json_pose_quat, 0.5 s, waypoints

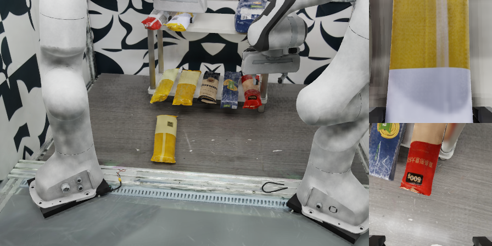R 381 -219 211, -1 0 -100, 23 -97 0, 77. L 560 116 366, 12 -2 -99, -12 -99 0, 75. Camera -879 -59 826, 84 9 -54, 11 -99 0
{"right": {"position": [0.381, -0.219, 0.211], "rotation": [0.002, -0.993, -0.115, 0.003], "gripper": 0.077}, "left": {"position": [0.560, 0.116, 0.366], "rotation": [0.004, 0.996, -0.059, 0.062], "gripper": 0.075}}

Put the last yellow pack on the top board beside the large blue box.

{"right": {"gripper": 0.078}, "left": {"position": [0.522, 0.119, 0.405], "rotation": [-0.001, 0.997, -0.052, 0.058], "gripper": 0.078}}
